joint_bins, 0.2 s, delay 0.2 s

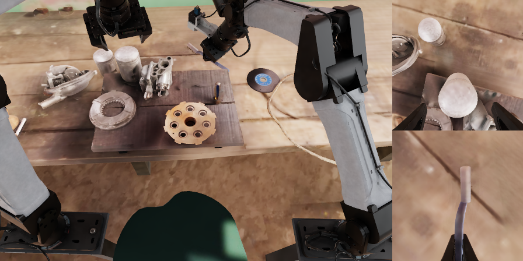R joints 27 145 127 -45 -12 -22, 517 -13 39, 30 38 -87, 78 -63 -1, 9. L joints -24 106 104 -73 -14 -43, 384 187 193, 32 13 -94, 35 -94 -1, 80. Camera -85 6 559, 53 1 -85, 3 -100 0

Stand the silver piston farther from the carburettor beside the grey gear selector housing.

127 130 121 136 125 126 0 128 126 112 142 128 128 217
